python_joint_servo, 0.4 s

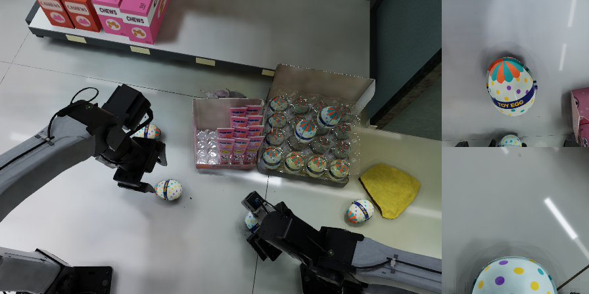R joints 66 56 13 -14 12 18, 123 -123 24, 41 40 -82, 70 -72 0, 73. L joints -29 91 62 -56 23 -101, 220 114 97, -12 -38 -92, 95 -32 1, 66. Camera 0 -4 785, 39 -4 -92, -2 -100 3
right.servo_j([1.147, 0.977, 0.230, -0.252, 0.205, 0.313])
right.gripper.move(0.073)
left.servo_j([-0.501, 1.592, 1.078, -0.972, 0.404, -1.767])
left.gripper.move(0.066)

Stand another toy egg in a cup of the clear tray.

right.servo_j([1.147, 0.977, 0.230, -0.252, 0.204, 0.313])
right.gripper.move(0.066)
left.servo_j([-0.501, 1.591, 1.078, -0.972, 0.404, -1.767])
